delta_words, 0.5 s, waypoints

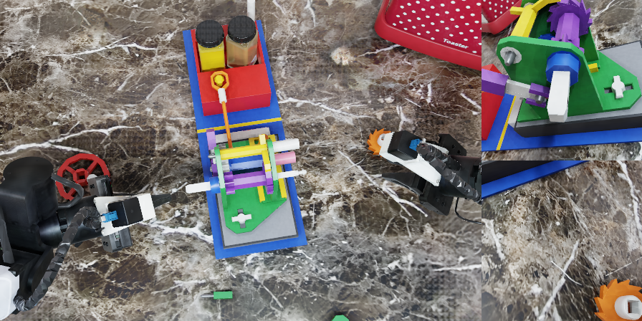R 227 789 287, -65 67 35, 35 -14 92, 24. L -120 753 229, 88 32 35, 22 36 -90, 0. Camera 853, -1 93 36, 100 1 0

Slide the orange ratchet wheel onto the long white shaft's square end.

R right 31 up 8 away 25 tipaway 4 cw 5 tipright 7 open 1 L right 1 up 7 away 5 tipaway 2
